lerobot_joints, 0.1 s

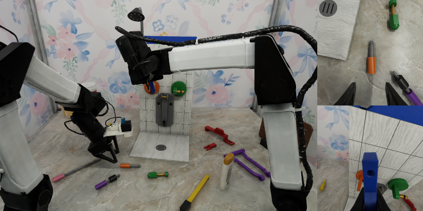R joints 58 107 98 -20 62 13, 377 34 313, 96 -11 -24, -6 -97 22, 14. L joints -16 87 48 -40 28 69, 243 153 56, 2 -50 -86, -100 -3 -1, 45. Camera -317 18 484, 92 -2 -40, -2 -100 1
{"right_j1.pos": 58.4, "right_j2.pos": 107.4, "right_j3.pos": 98.0, "right_j4.pos": -19.7, "right_j5.pos": 62.2, "right_j6.pos": 13.1, "right_grip.pos": 15, "left_j1.pos": -15.8, "left_j2.pos": 86.6, "left_j3.pos": 47.6, "left_j4.pos": -40.0, "left_j5.pos": 28.2, "left_j6.pos": 69.3, "left_grip.pos": 49}

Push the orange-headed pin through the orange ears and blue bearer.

{"right_j1.pos": 56.1, "right_j2.pos": 111.0, "right_j3.pos": 97.8, "right_j4.pos": -3.5, "right_j5.pos": 65.8, "right_j6.pos": 11.0, "right_grip.pos": 0, "left_j1.pos": -15.8, "left_j2.pos": 86.7, "left_j3.pos": 47.7, "left_j4.pos": -40.4, "left_j5.pos": 27.9, "left_j6.pos": 69.5, "left_grip.pos": 49}
